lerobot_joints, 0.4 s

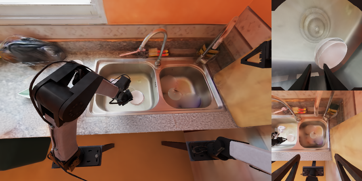R joints -14 75 99 -84 -6 -11, 273 -353 515, 50 0 -87, 0 -100 0, 92. L joints -32 126 56 -3 12 -59, 308 81 91, 13 -32 -94, 39 -85 34, 33. Camera 62 56 748, 44 -4 -90, -4 -100 2
{"right_j1.pos": -13.7, "right_j2.pos": 75.4, "right_j3.pos": 99.4, "right_j4.pos": -84.2, "right_j5.pos": -6.1, "right_j6.pos": -11.4, "right_grip.pos": 100, "left_j1.pos": -32.2, "left_j2.pos": 126.0, "left_j3.pos": 56.4, "left_j4.pos": -3.2, "left_j5.pos": 12.3, "left_j6.pos": -58.9, "left_grip.pos": 36}

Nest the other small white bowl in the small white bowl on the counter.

{"right_j1.pos": -13.7, "right_j2.pos": 75.4, "right_j3.pos": 99.4, "right_j4.pos": -84.2, "right_j5.pos": -6.1, "right_j6.pos": -11.4, "right_grip.pos": 100, "left_j1.pos": -32.6, "left_j2.pos": 128.5, "left_j3.pos": 56.8, "left_j4.pos": 0.8, "left_j5.pos": 11.8, "left_j6.pos": -60.2, "left_grip.pos": 37}
